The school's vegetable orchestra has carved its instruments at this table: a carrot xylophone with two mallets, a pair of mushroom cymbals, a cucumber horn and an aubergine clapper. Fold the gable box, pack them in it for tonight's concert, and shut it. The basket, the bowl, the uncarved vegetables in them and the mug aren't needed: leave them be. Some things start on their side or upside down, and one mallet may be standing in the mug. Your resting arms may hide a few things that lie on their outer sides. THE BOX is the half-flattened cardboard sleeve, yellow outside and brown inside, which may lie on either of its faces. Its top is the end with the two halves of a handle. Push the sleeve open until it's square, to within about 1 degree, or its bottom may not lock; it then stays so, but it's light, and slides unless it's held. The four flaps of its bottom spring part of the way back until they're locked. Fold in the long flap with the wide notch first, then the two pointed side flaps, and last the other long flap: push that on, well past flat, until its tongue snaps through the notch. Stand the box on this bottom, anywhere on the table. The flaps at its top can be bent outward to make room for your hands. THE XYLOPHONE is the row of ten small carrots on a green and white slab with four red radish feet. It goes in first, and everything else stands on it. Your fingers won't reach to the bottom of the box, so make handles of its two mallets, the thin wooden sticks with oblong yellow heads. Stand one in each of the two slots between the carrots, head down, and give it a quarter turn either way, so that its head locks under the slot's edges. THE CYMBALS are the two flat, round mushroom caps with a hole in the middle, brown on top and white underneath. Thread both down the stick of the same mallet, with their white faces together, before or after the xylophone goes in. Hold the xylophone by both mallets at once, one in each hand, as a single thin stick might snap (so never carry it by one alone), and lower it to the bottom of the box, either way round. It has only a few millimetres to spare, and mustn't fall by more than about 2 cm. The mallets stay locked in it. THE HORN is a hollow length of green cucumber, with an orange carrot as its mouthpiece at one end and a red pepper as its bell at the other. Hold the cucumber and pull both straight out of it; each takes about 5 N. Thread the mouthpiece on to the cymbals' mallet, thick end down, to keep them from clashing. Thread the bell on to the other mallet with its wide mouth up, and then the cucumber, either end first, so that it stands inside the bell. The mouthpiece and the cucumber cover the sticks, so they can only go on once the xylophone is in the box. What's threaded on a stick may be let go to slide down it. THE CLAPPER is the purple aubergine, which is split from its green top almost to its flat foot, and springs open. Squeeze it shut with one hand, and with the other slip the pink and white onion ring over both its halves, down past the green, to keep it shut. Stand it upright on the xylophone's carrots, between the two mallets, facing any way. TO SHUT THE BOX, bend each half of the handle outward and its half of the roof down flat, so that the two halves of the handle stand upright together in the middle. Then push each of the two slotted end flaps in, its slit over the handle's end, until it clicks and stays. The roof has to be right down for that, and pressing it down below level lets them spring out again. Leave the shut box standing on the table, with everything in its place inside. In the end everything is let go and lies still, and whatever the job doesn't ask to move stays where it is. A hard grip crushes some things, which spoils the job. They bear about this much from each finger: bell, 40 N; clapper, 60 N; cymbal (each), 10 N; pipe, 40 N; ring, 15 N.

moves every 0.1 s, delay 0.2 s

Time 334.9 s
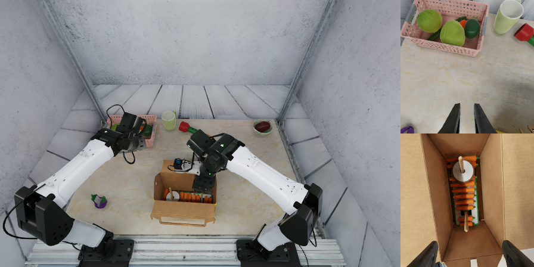C548 R503662334470595510524497597076 L431661378486578561597499523018

R545497501503530500500
R546497501503530500500
R547497501503530500500
R547498500503530499500
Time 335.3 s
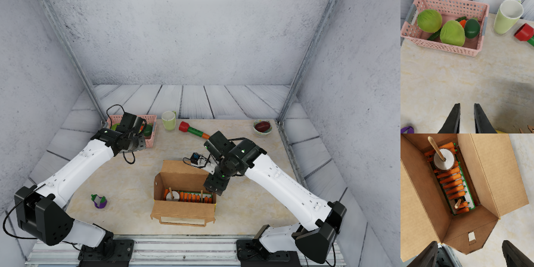C548 R516660334473594520550496587076 L431661378486578561597499523018

R547501499503530499500
R547503499503529500500
R547509498502529500500
R547512499503529500500
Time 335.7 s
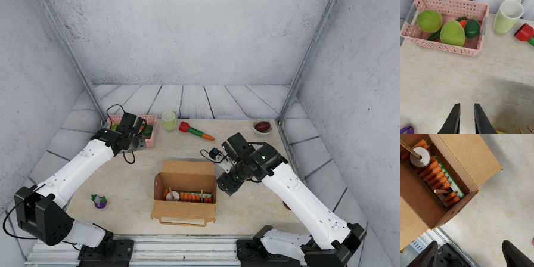C548 R529659334477593528572496569076 L431661378486578561597499523018

R545518499503528500500
R544522500503527500500
R530516502504520499500
R528517504505519499500
